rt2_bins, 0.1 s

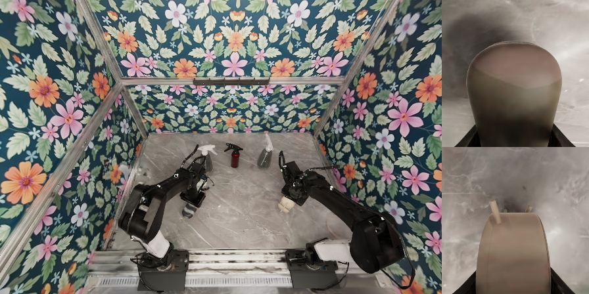R 248 -271 96, 23 -21 -95, -69 -72 -1, 54. L 242 199 39, -3 -3 -100, -47 -88 4, 56. Camera -113 69 903, 64 0 -77, -1 -100 0

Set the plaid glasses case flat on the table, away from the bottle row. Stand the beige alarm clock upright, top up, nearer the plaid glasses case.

0 128 128 128 127 127 128 135 122 118 128 128 128 136 129
